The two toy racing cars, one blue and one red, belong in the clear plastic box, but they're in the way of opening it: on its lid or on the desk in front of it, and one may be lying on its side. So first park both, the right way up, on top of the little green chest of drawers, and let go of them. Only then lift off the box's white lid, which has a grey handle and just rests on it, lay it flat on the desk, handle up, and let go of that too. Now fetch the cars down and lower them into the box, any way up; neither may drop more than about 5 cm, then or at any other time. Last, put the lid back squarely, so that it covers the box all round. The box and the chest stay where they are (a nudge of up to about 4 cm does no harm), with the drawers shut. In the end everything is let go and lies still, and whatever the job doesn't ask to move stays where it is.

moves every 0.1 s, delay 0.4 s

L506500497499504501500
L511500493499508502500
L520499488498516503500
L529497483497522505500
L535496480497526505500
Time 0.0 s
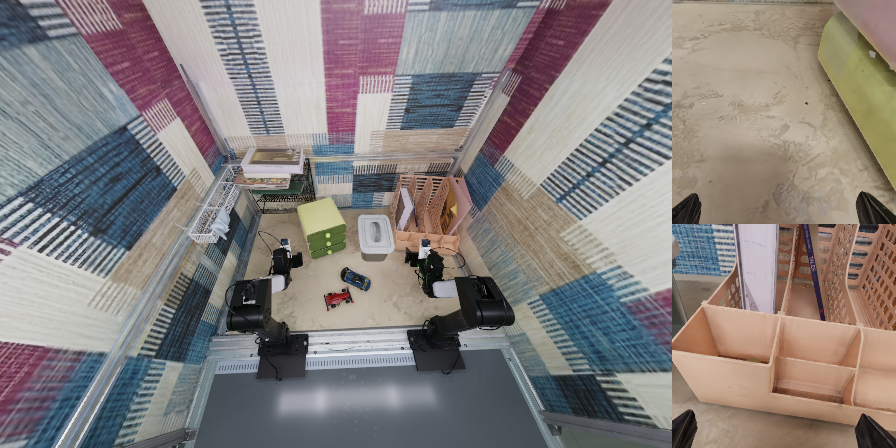C551 R598708378503532595600496498091 L438716377494555583600501507091

L538497479497529506500
L538501476495529506500
L538503475495530506500
L539503474495530506500
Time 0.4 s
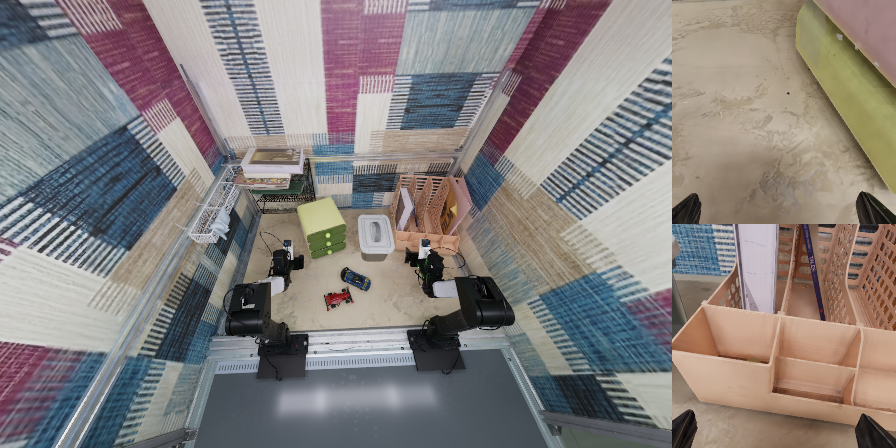C551 R598708378503532595600496498091 L443716375502557582600503495091

L538502474495530506500
L539501475495530506495
L538498477496530506495
L538494481497530506500
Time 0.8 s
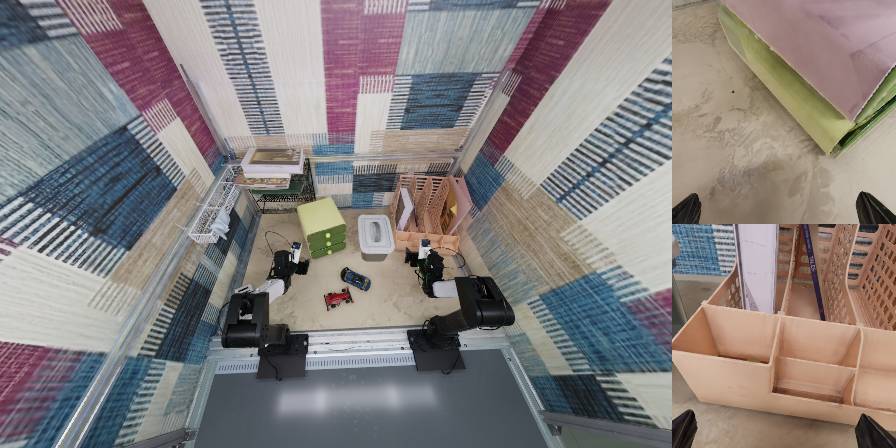C551 R598708378503532595600496498091 L454715369520560577595508469091

L538491482498530505500
L538491483498530505500
L538493482497530505500
L538496482496530505500
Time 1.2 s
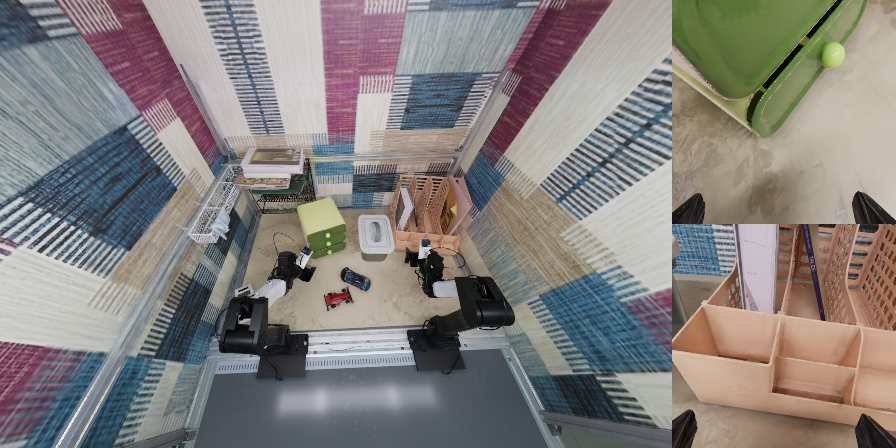C551 R598708378503532595600496498091 L464717362536567565582511443087

L538500482494530505500
L537501481494529505500
L537500482494529505500
L537499482494529504500
